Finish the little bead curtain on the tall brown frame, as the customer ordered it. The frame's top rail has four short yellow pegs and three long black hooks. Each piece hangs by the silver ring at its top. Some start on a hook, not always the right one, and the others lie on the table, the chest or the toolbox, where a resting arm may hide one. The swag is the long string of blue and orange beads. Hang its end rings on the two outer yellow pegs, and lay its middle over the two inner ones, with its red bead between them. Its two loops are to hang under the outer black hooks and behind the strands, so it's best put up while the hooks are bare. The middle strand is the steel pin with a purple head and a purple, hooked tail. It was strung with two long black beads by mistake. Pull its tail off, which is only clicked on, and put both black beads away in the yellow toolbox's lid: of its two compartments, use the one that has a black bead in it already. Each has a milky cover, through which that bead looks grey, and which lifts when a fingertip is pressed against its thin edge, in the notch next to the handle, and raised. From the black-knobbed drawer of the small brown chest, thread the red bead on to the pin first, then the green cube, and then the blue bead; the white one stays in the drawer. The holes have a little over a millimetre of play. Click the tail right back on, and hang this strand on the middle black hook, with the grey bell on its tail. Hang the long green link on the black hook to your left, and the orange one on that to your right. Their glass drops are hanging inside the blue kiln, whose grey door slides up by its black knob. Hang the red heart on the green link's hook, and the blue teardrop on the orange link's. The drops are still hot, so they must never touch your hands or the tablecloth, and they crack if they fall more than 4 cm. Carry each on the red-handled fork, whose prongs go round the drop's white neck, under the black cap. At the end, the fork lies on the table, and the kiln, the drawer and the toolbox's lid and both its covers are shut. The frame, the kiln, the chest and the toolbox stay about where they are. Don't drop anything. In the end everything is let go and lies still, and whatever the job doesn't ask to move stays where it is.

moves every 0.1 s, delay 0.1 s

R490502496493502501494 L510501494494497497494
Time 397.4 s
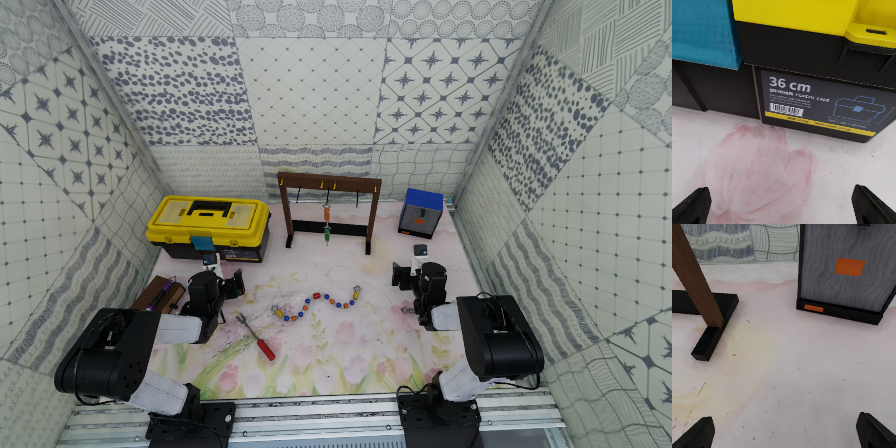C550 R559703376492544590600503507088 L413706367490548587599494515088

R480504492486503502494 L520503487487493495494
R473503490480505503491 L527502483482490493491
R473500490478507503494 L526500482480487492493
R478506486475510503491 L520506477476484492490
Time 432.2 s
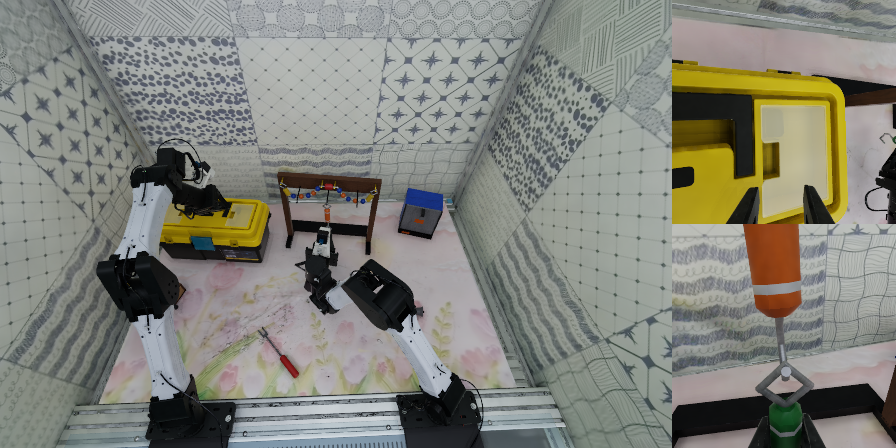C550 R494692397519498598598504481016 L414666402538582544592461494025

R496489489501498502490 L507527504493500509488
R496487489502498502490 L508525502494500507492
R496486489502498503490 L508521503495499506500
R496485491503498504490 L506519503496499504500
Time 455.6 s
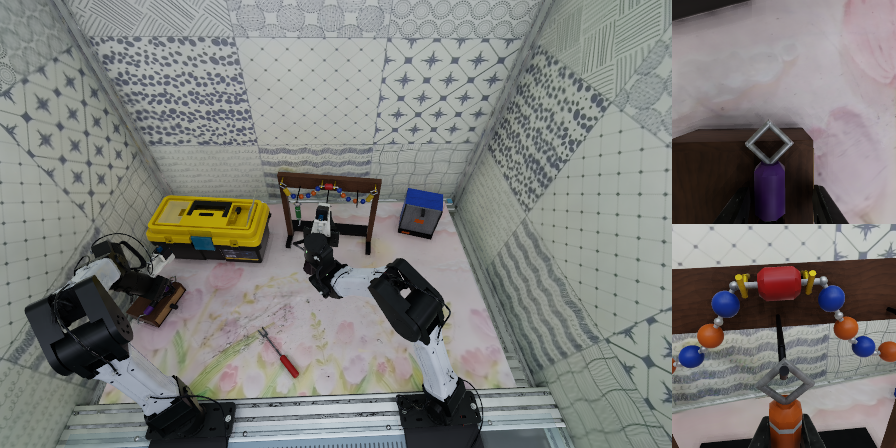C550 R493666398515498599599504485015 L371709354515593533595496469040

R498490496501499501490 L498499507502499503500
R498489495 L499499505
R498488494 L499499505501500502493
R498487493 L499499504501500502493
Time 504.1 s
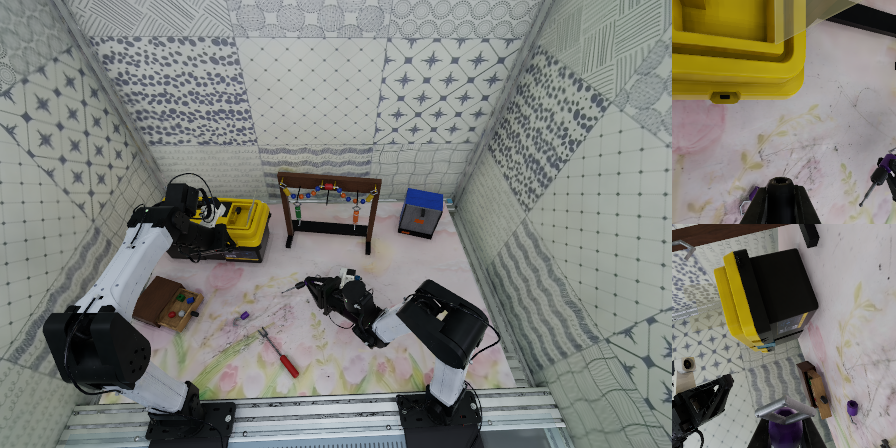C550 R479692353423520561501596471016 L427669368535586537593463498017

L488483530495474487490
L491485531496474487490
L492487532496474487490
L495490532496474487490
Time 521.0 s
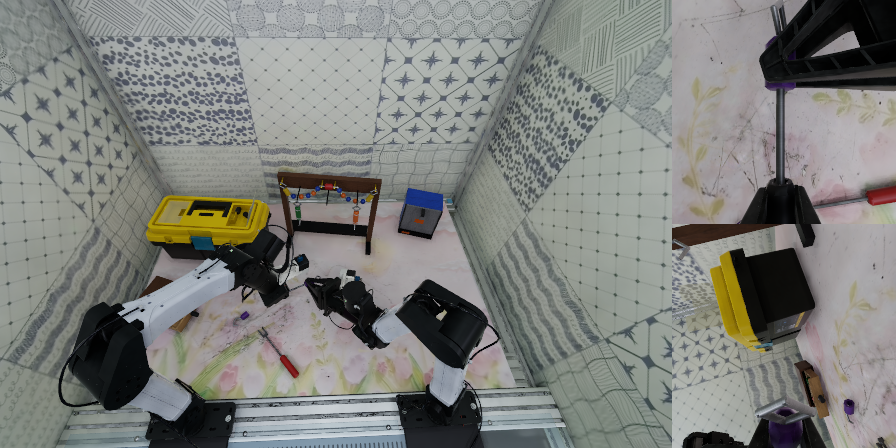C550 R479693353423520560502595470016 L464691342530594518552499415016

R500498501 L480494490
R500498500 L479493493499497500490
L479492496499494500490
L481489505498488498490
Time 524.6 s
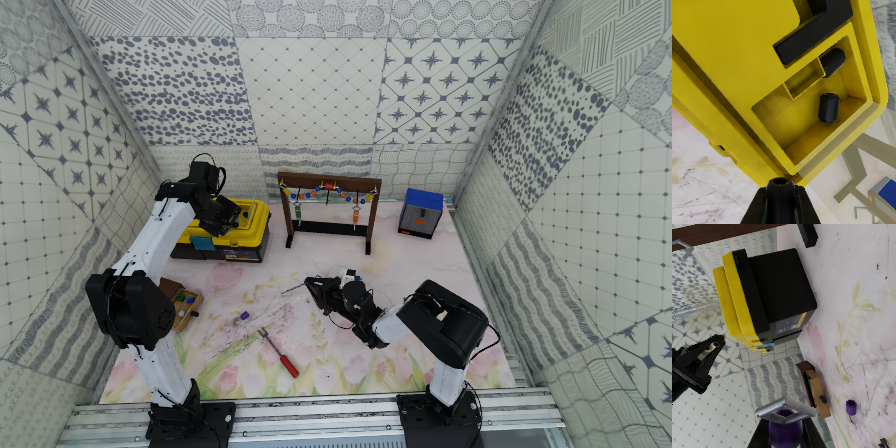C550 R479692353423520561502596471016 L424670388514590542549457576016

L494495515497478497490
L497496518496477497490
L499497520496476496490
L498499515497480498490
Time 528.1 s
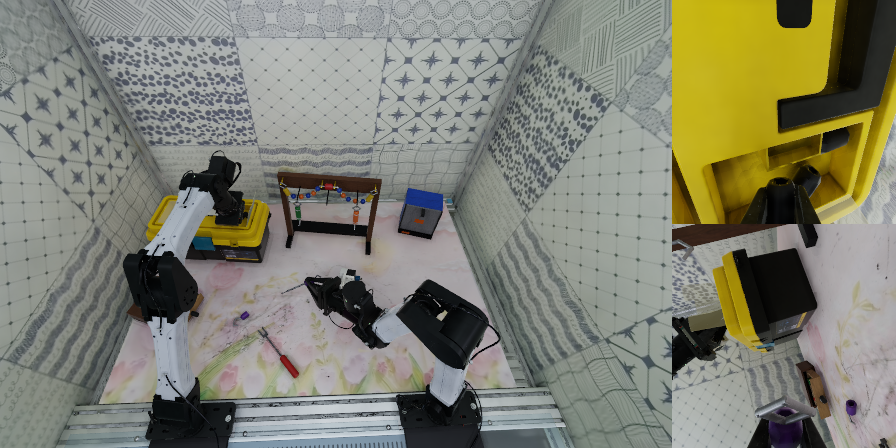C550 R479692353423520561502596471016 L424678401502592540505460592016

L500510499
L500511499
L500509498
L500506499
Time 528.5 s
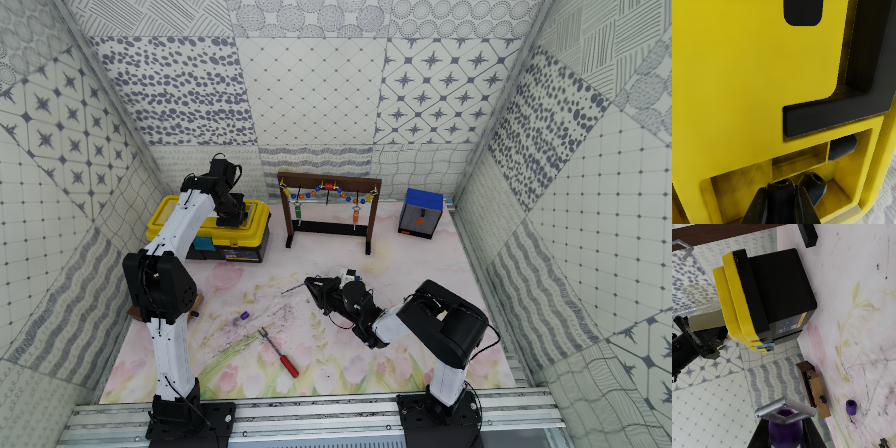C550 R479692353423520561502596471016 L424680401503592540505460591016

L499504498499500500514
L499504497499500500510
L499505497498500500508
L499505497
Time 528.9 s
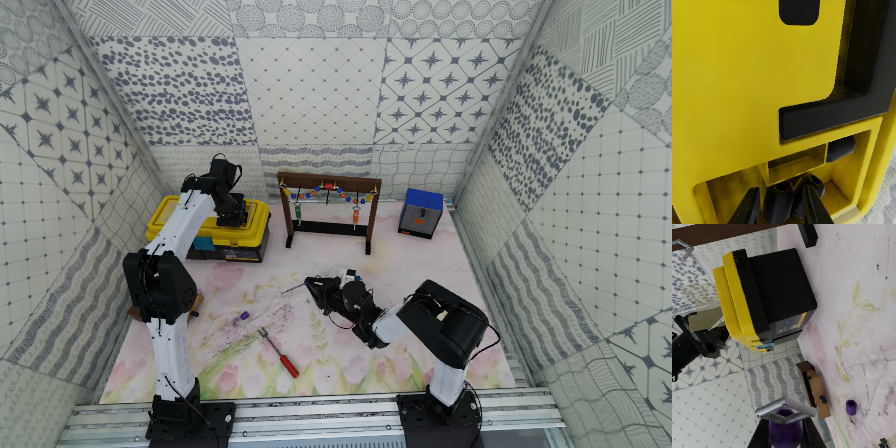C550 R479692353423520561502596471016 L424680401503591541505459591027

L499504497
L499504497
L499504497
L500504497
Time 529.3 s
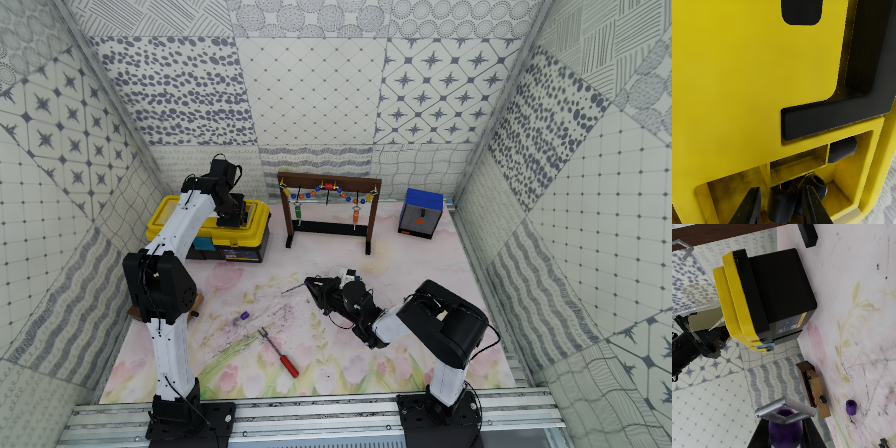C550 R479692353423520561502596471016 L424680401503591541505459591026

L500502498
hold
hold
hold
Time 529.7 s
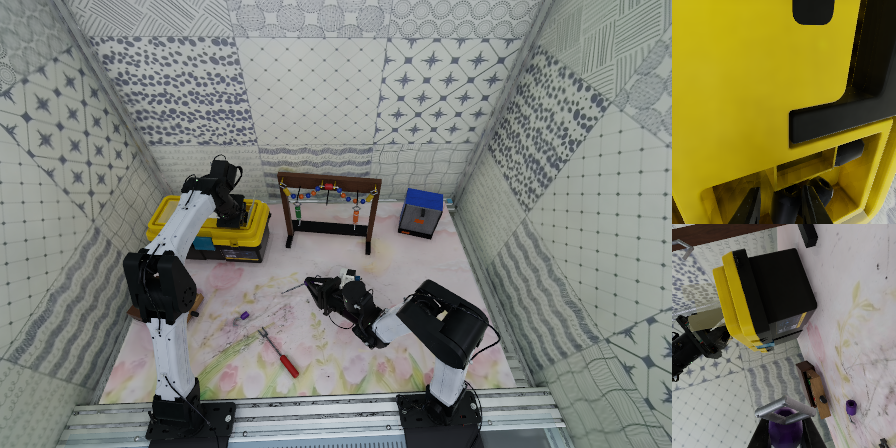C550 R479692353423520561502596471016 L424681401503592540505460592026

hold
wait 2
L500493500
L501486500
L501478501
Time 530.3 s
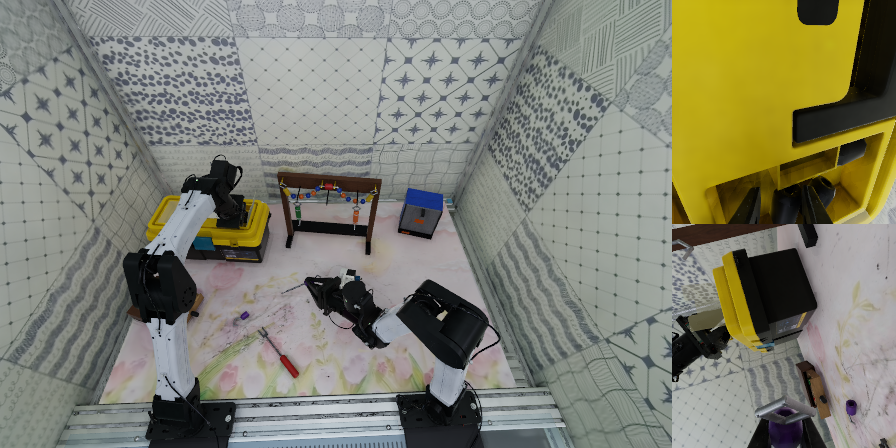C550 R479692353423520561502596471016 L424680400502592539505461592026

L501475502
L501483500499503502500
L501495499497506504500
L501504497496513509500
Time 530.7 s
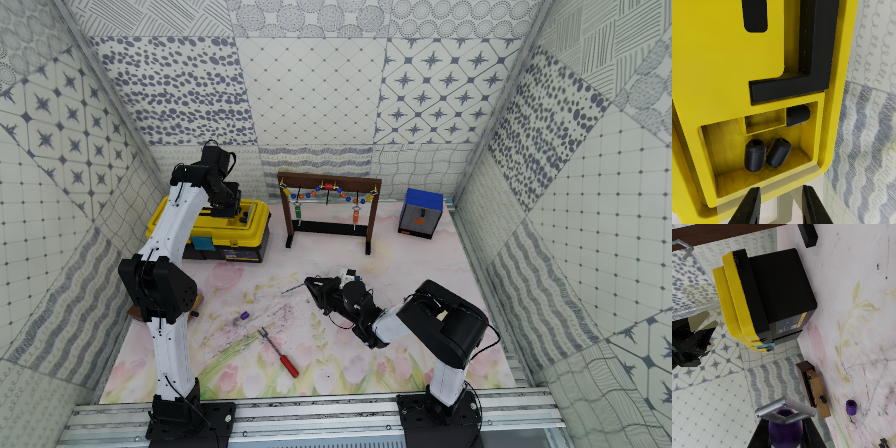C550 R479692353423520561502596471016 L423667401503589545505455589026

L502504498497519513500
L502502500498522515494
L502499502500523516494
L501500503500523516495
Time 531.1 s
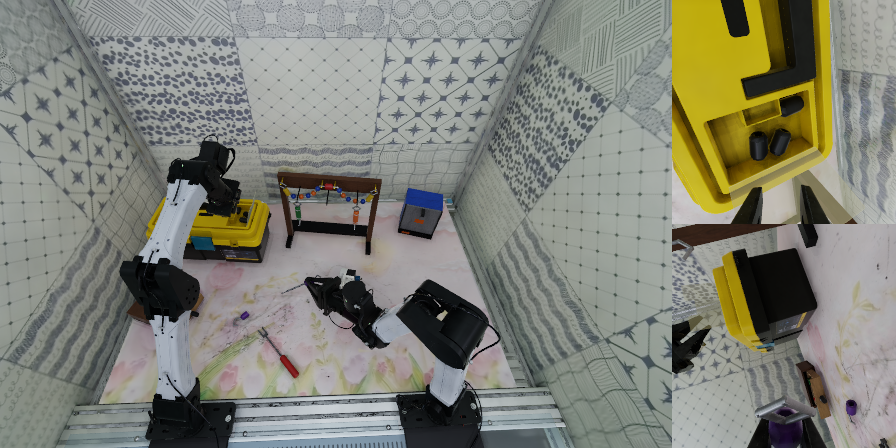C550 R479692353423520561502596471016 L424663400502589545522456587023

L500502502500523517500
L501502503500524517493
L502502504501524517493
L503500505501524517500
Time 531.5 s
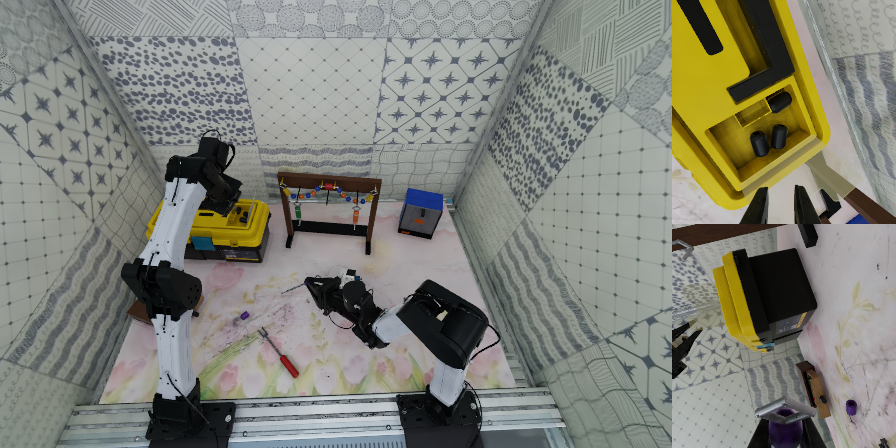C550 R479692353423520561502596471016 L424659399500589546545459579015

L504501506502524518500
L506500506502524518500
L507503506502524518500
L509501507502524518500
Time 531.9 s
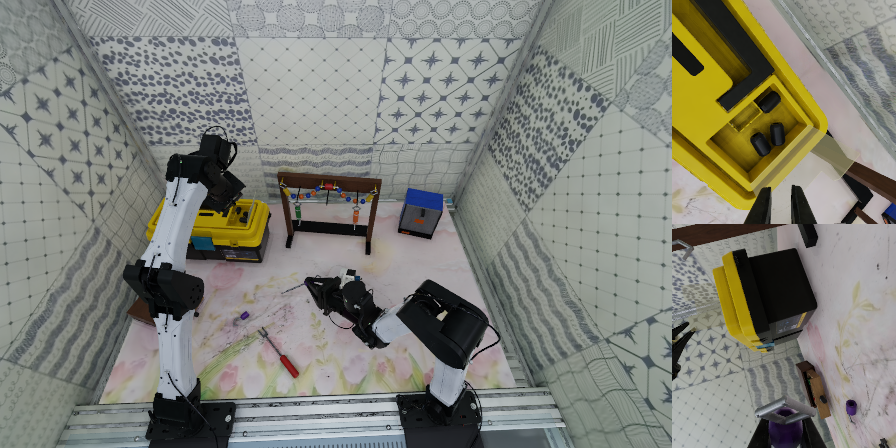C550 R479692353423520561502596471016 L425657399498588548566465566013

L509500508503523518500
L511500508504523518500
L512505509503523518500
L513504509503523518495
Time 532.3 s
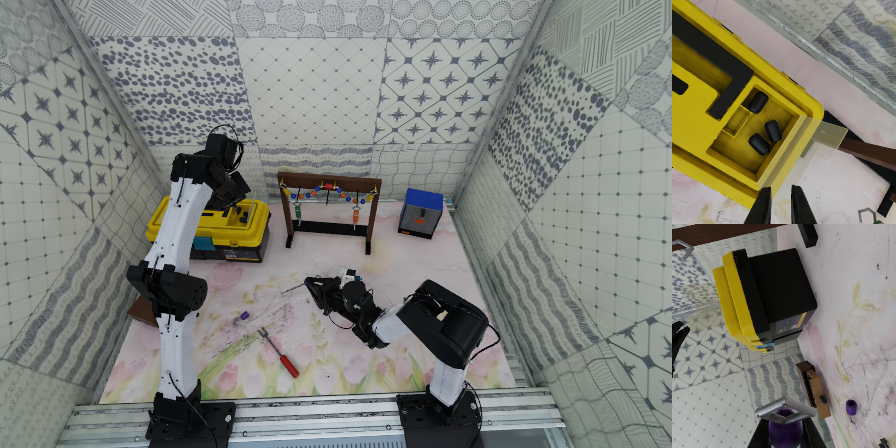C550 R479692353423520561502596471016 L429656399496587549584476549013

L514497510506523517495
L516497511507522517500
L517498511507523517500
L518495511508523517495
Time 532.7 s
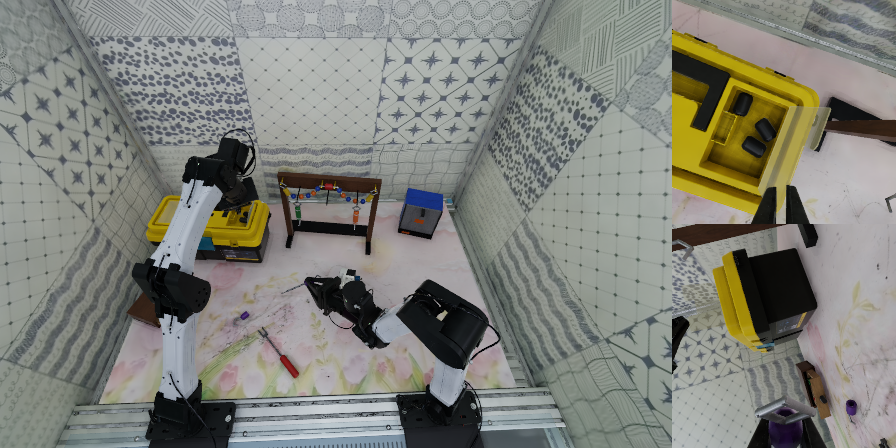C550 R479692353423520561502596471016 L433658399494587549595490529007

L517492511509523517495
L516492511509521516500
L515494511509520515500
L511498511508515512500
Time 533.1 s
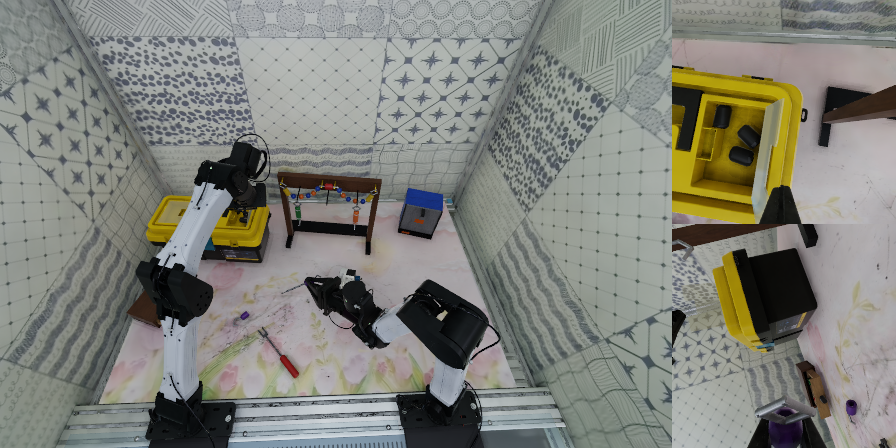C550 R479692353423520561502596471016 L439660400493585552600503507000

L508501510507512510500
L500505511507507506500
L494509512507504503500
L483504513508502501500
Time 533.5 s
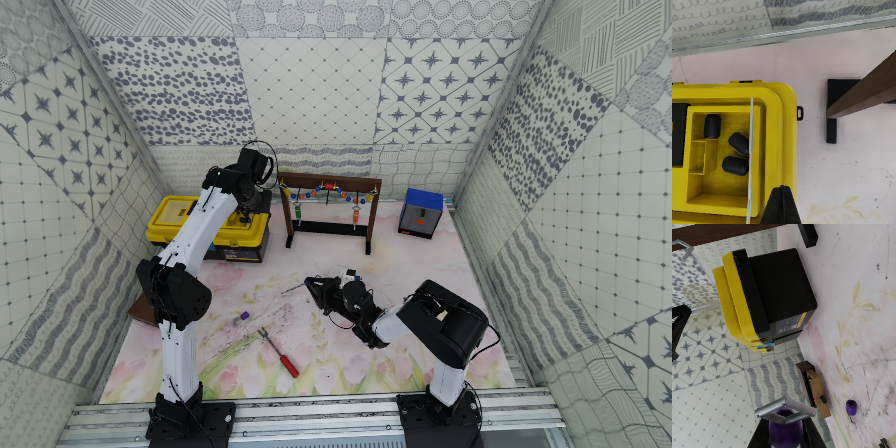C550 R479692353423520561502596471016 L441665400492585553599512496000

L475495515508502500500
L467491517509501499500
L465491516508501499500
L471500513507502499500
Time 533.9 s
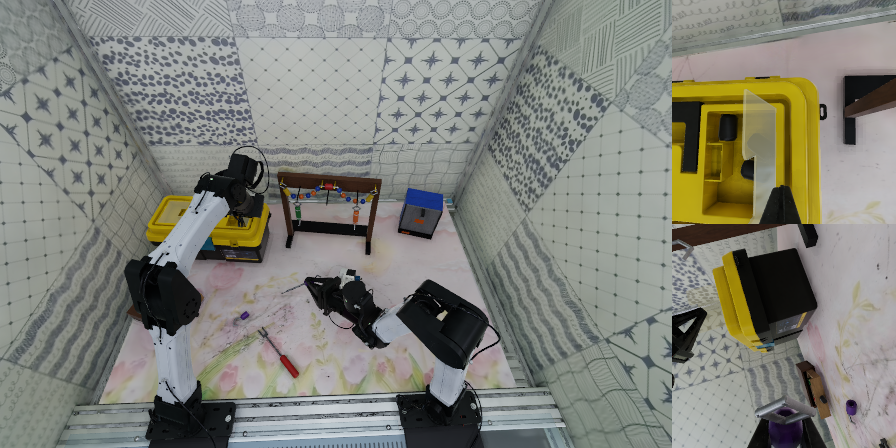C550 R479692353423520561502596471016 L432667401491584554599514496000

L478506513506503499500
L485512512506503499500
L490514512506503499500
L496511512506503499500
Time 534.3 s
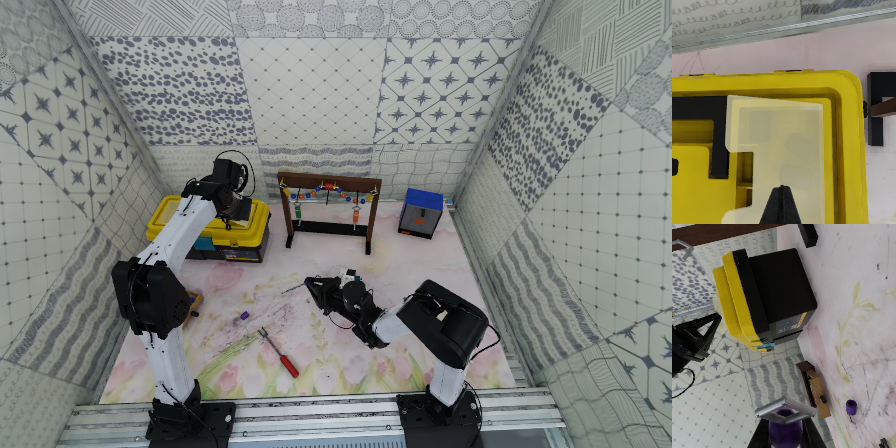C550 R479692353423520561502596471016 L424673401491584554599514496000

L499506512507502499500
L501502513508502499500
L500503511507502499500
L500505509505501499500
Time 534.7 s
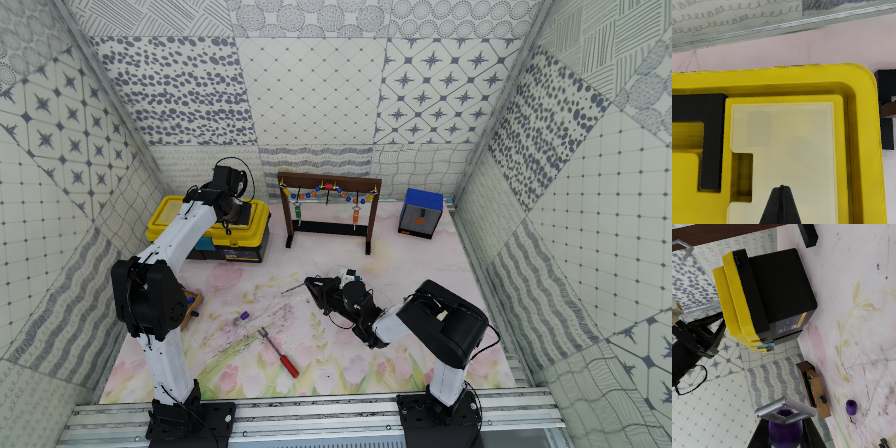C550 R479692353423520561502596471016 L423676402491583556599514495000

L500508508503501500500
L499508507
L499508505
L500508504
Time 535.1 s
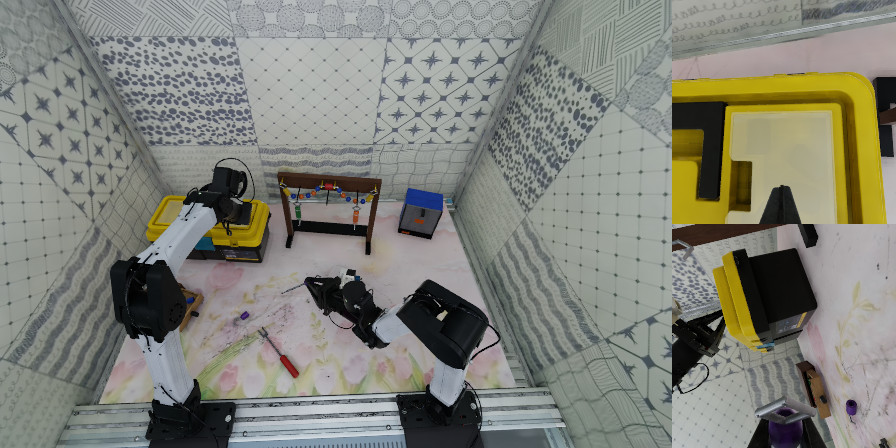C550 R479692353423520561502596471016 L424676403491581558599514496000

L500508504
L500495503
L501483503
L501483503
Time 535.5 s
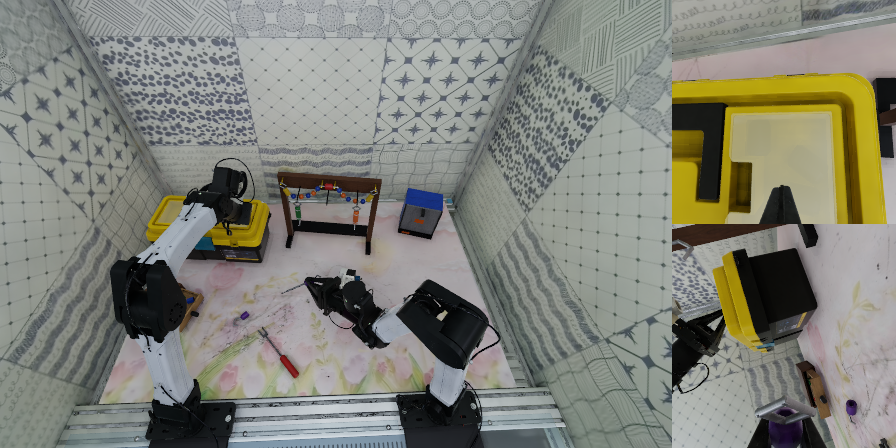C550 R479692353423520561502596471016 L424676402491581558599514495000

L501487505
L501500503
L501505502
L501504504
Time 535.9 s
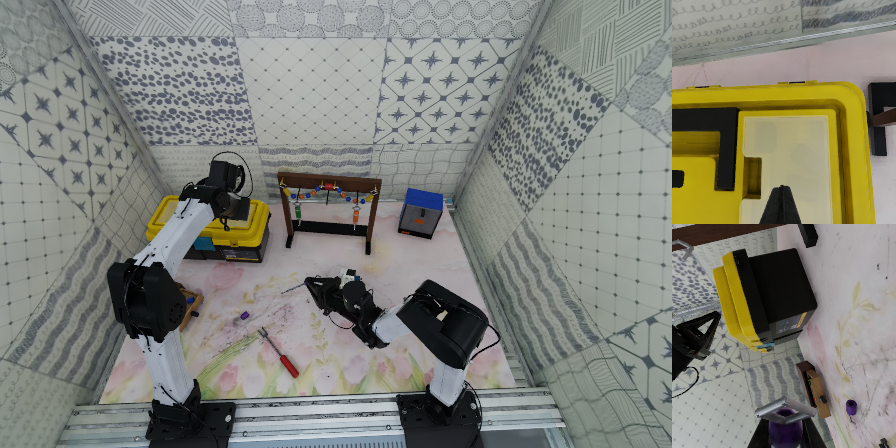C550 R479692353423520561502596471016 L424671402491581558599514495000

L501503505
L501503506
L501502505
L501501504
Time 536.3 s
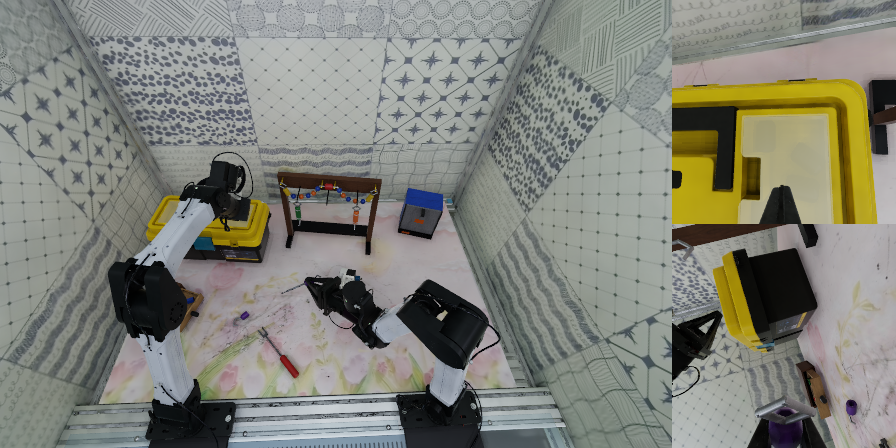C550 R479692353423520561502596471016 L424672403491581558599514495000

L500499503
L500498503
L500498502
hold
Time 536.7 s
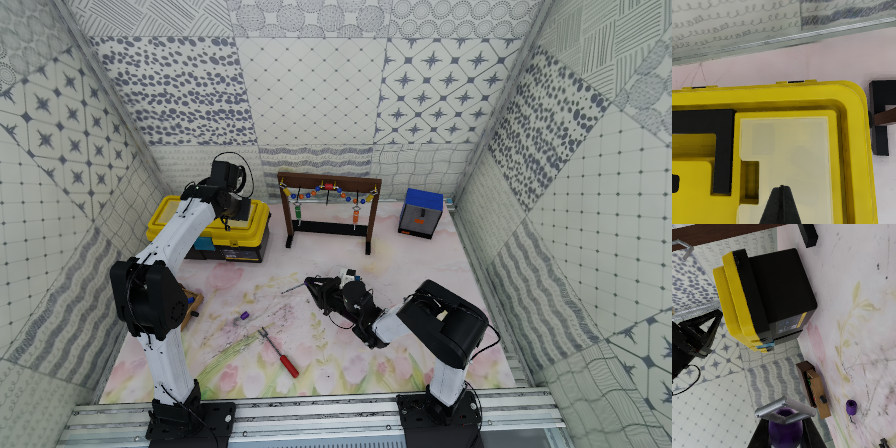C550 R479692353423520561502596471016 L424672403492581558599514495000

hold
hold
hold
hold
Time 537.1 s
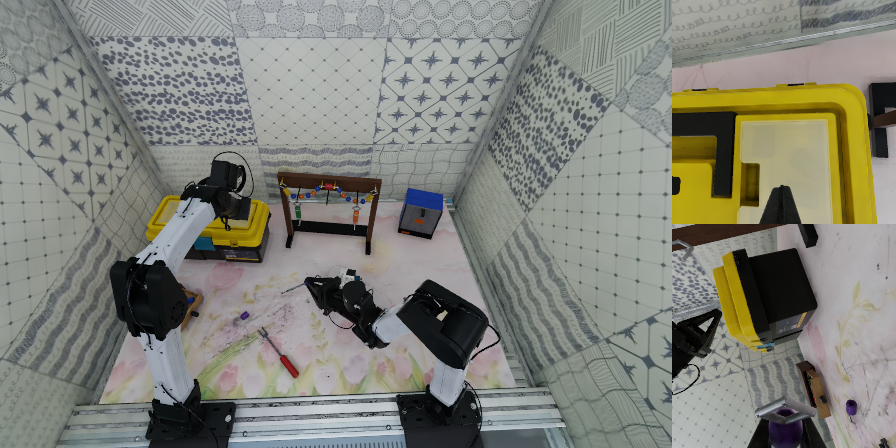C550 R479692353423520561502596471016 L424672404492581559599514495000

hold
L491499489499493498506
L482498477498485496506
L475497467497479494507
L470488460498474494506
L468480458500472494505
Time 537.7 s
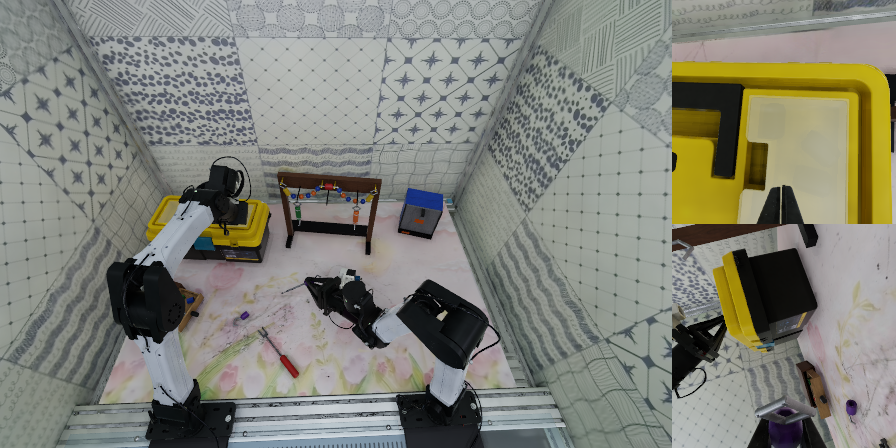C550 R479692353423520561502596471016 L420675399489583554599510505003

L468481456500472494500
L468487454498471494507
L468492454496471494507
L469496454496471495500
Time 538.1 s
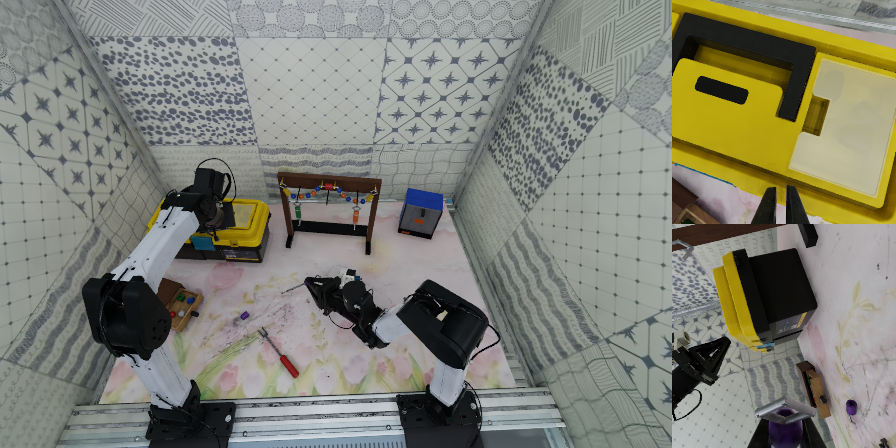C550 R479692353423520561502596471016 L413670389481584551596504529009

L470499453495471495500
L471503453495471495500
L471505455496471495500
L472509455496471495500
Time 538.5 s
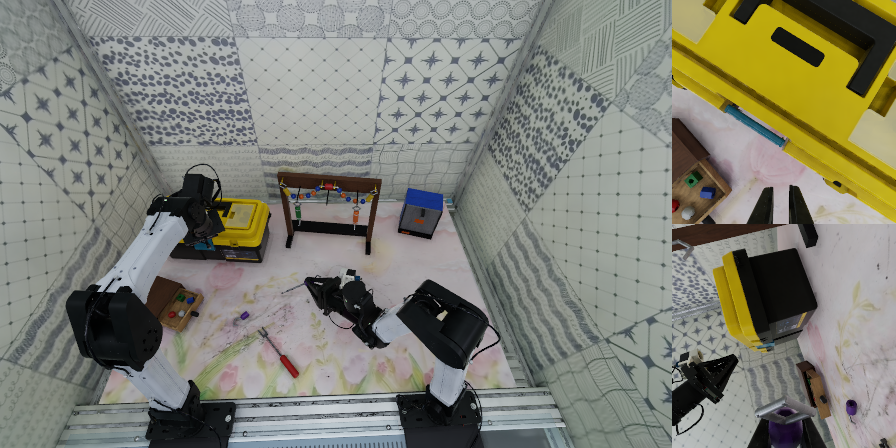C550 R479692353423520561502596471016 L405671378475587542585499553011

L473512456496472496500
L475515458496472496505
L476517459496472496505
L477521460496472496505
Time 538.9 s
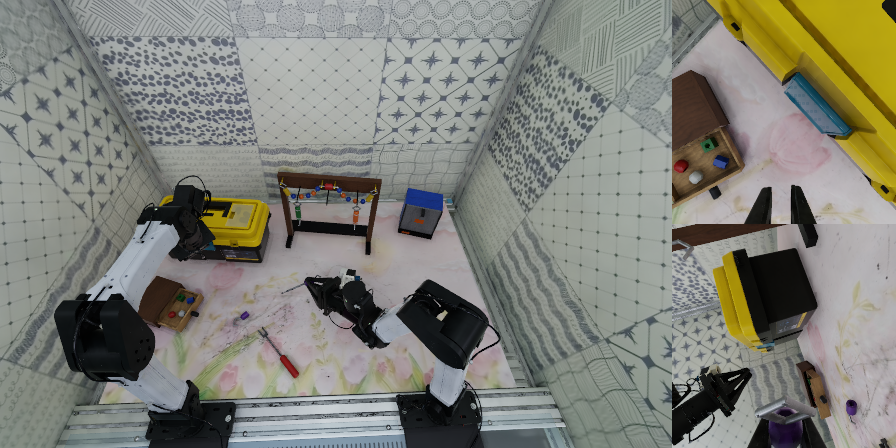C550 R479692353423520561502596471016 L399676368471590532569496572014

L477523461496471496500
L478524462497472496500
L479524463497472496500
L480524464498472496505
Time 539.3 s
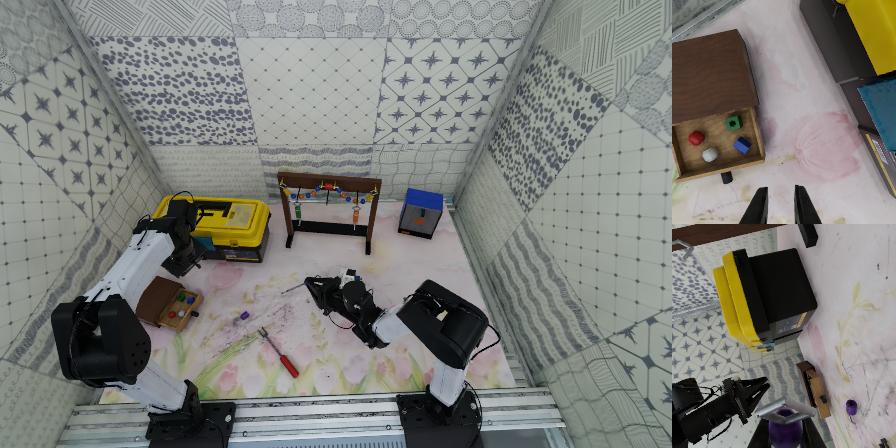C550 R479692353423520561502596471016 L392685358470593520547497588017

L481523466498472496505
L482524466499473496508
L483525467499473495506
L484526466498473495500
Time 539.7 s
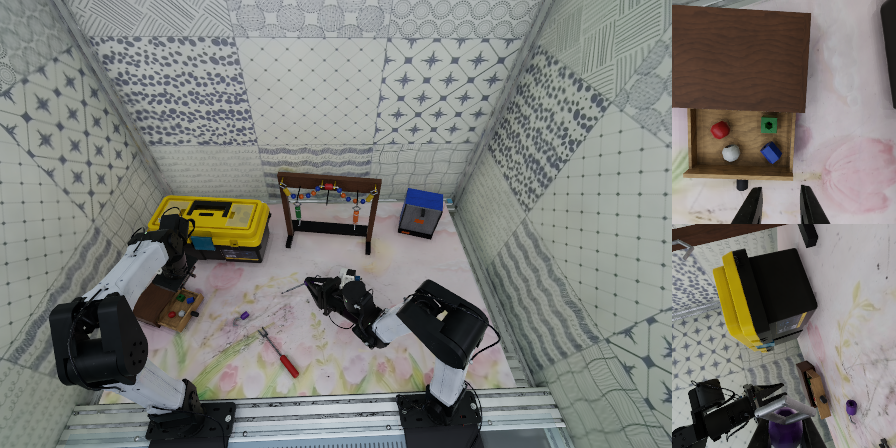C550 R479692353423520561502596471016 L386695350470595509522498597025

L486523469498475495500
L491516475498481496500
L494516477498484496500
L496516479497487497500
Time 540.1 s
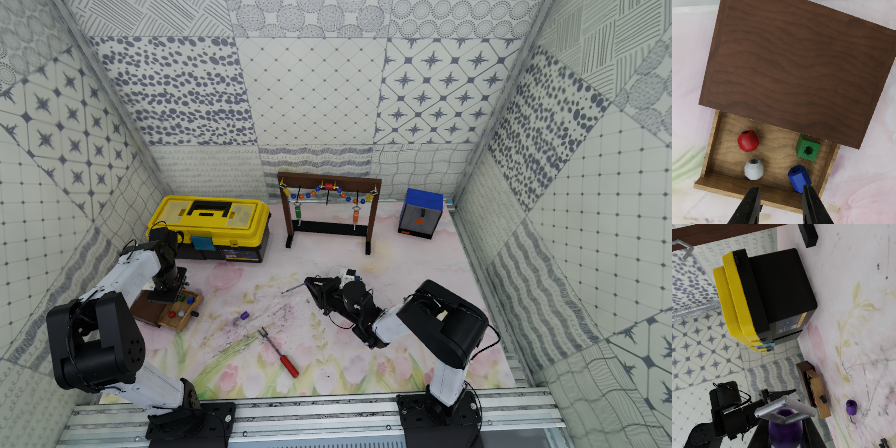C550 R479692353423520561502596471016 L381701343473596503500497600027

L496517478496488497500
L497516480496489497500
L499513482496492498500
L500513483495495498500
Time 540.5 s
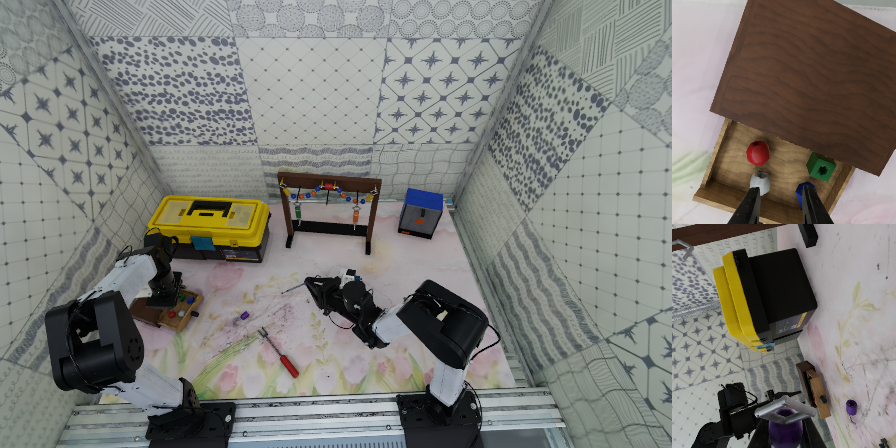C550 R479692353423520561502596471016 L379705341475597501490496599027

L501512484495496499500
L501513485495497499500
L501514485494497499500
L500514485494497499500
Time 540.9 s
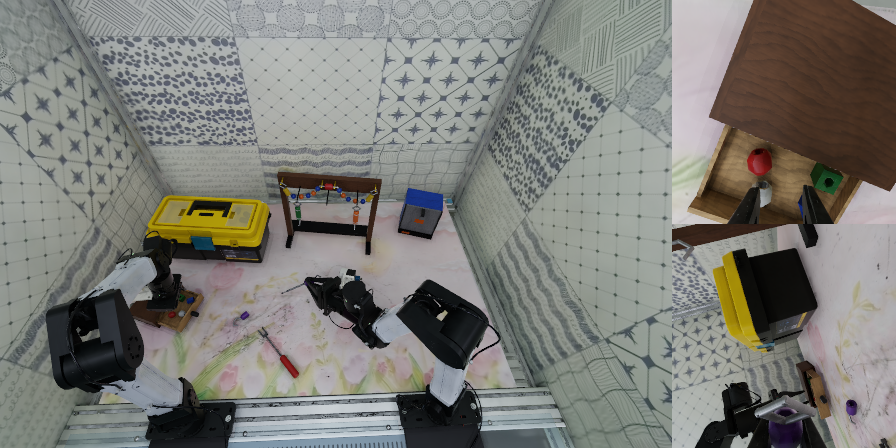C550 R479692353423520561502596471016 L378708340475597501487496599027

L500512485495498499500
L501509484495498499500
L502506484495498499500
L503504485495499499500
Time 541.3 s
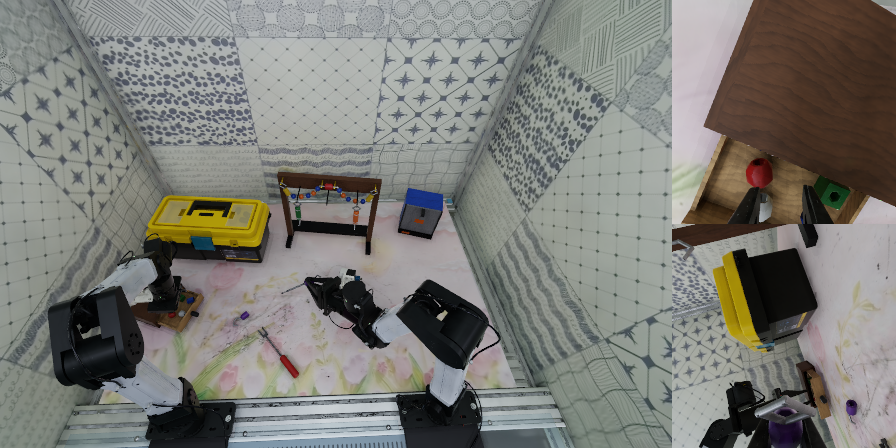C550 R479692353423520561502596471016 L377710340475597501486496599027

L503504485494499499500
L503504485494499499500
L503503486495499499500
L502503488495499499500
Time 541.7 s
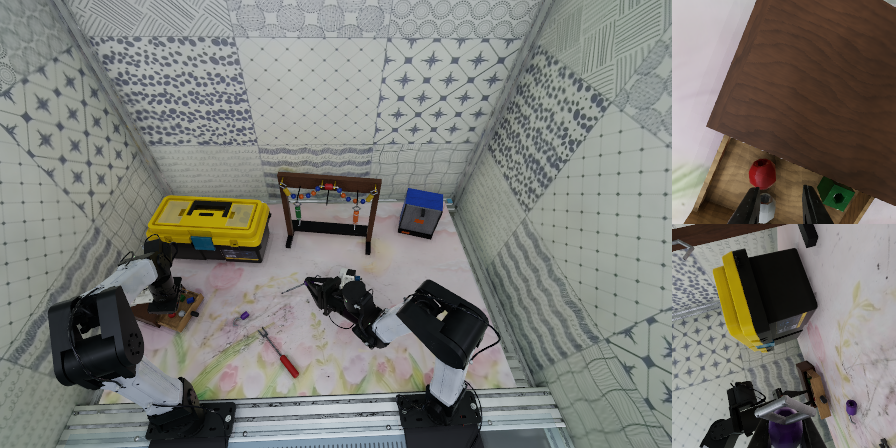C550 R479692353423520561502596471016 L378710339476597499486497599027

L501501491497499500500
L500499496
hold
hold
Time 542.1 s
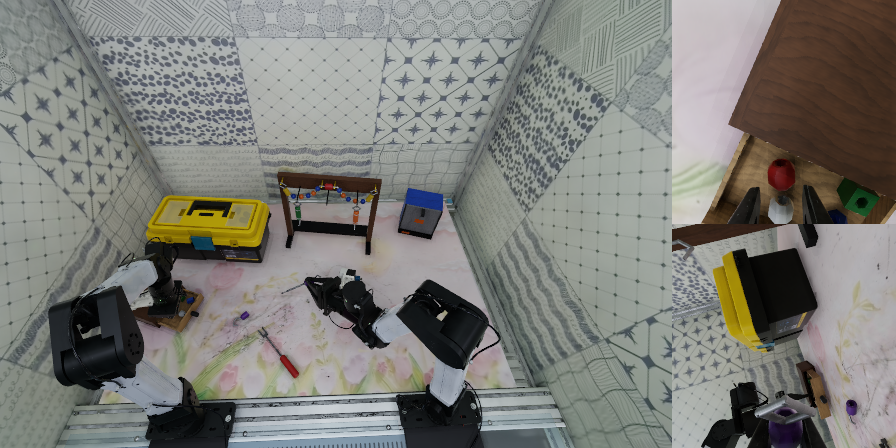C550 R479692353423520561502596471016 L379711336477597496485501599027

hold
L499498501
L499498501
hold
hold
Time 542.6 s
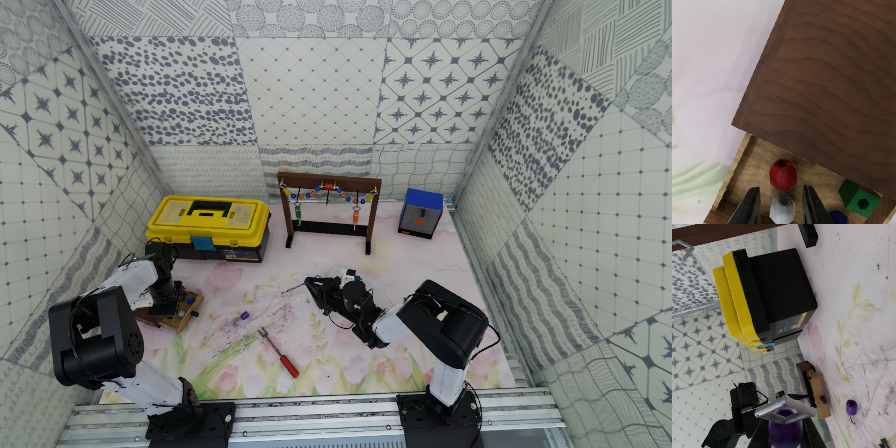C550 R479692353423520561502596471016 L378711336477597495485501599027

hold
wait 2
L503499502501499500500
L505500504501498500500
L504503503
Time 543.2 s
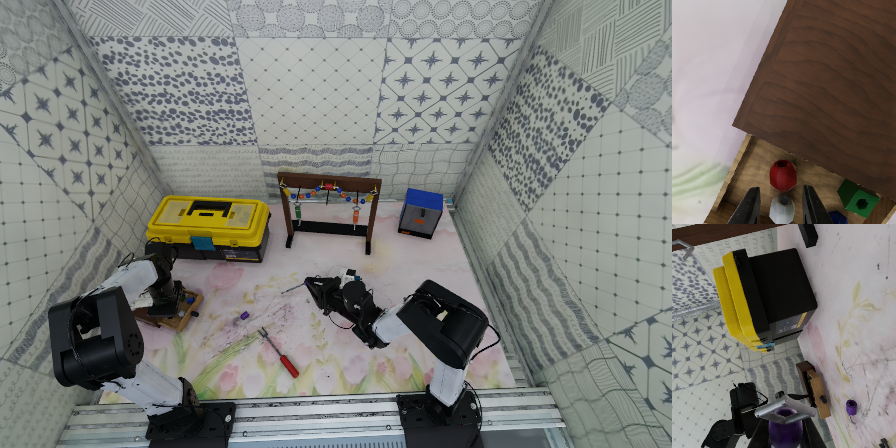C550 R479692353423520561502596471016 L378711336476597496484501599027

L502504503
L500506502
L499508502500499499500
L499511501
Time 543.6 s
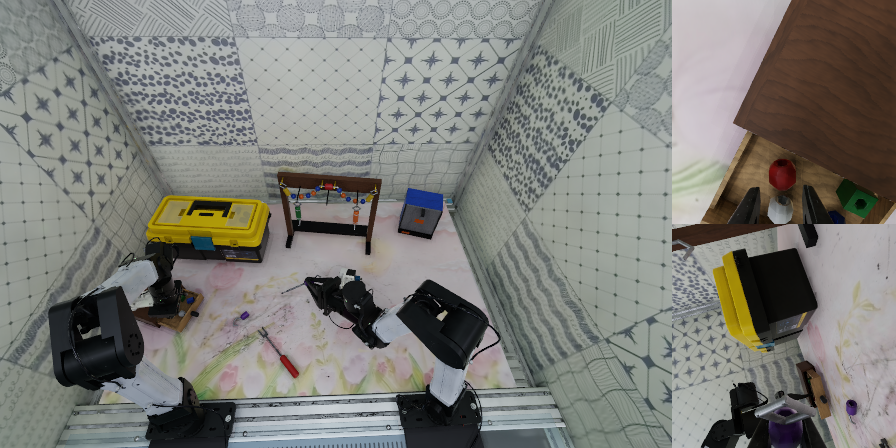C550 R479692353423520561502596471016 L378711336476597496482500598027

L499512502
L499515502
L498516502
L498515502
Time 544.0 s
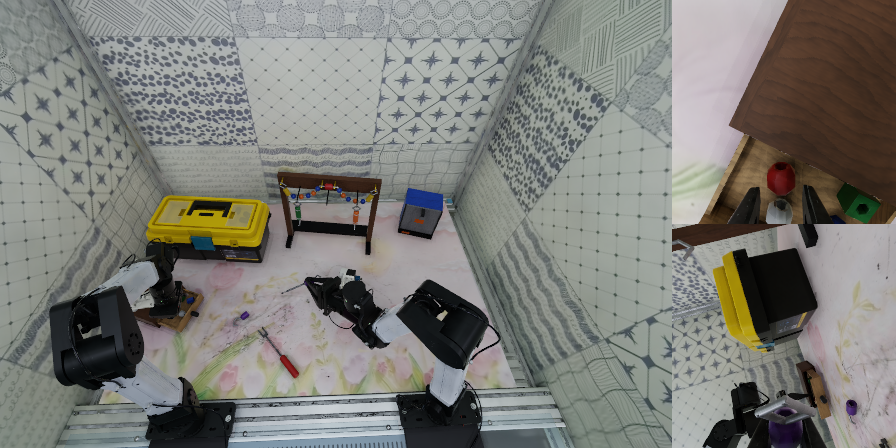C550 R479692353423520561502596471016 L378713336476597496482499598027

L499512501
L499509502
L499509501
L499508501
